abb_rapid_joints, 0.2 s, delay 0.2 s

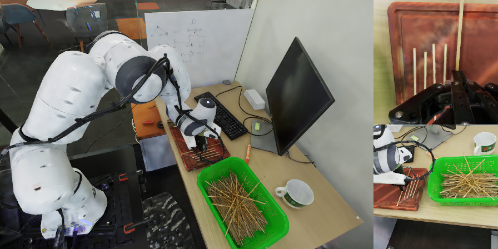R joints 18 39 1 -120 1 160 13, 535 182 49, -1 2 -100, -5 100 2, 3. Camera 249 -327 875, 25 62 -74, 95 -31 6
MoveAbsJ [17.5,39.4,0.7,-120.3,0.7,159.7,13.2], vmax, fine, tool0;
g_MoveTo 3.0;

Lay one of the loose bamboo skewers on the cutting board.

MoveAbsJ [18.5,40.7,-0.1,-118.4,-0.9,159.1,14.8], vmax, fine, tool0;
g_MoveTo 0.0;
